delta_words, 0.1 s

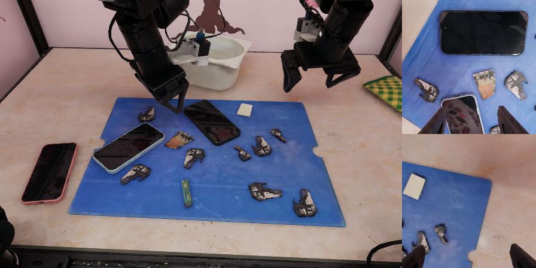R 230 329 518, -5 96 27, 99 1 15, 92. L -65 342 478, 19 96 19, 56 5 -83, 54. Camera 445, 0 68 74, 100 0 0

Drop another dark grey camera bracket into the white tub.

R right 44 up 12 away 12 tipaway 7 cw 6 tipleft 1 open 1 L right 39 down 17 near 20 tipnear 3 cw 15 tipleft 4 open 1
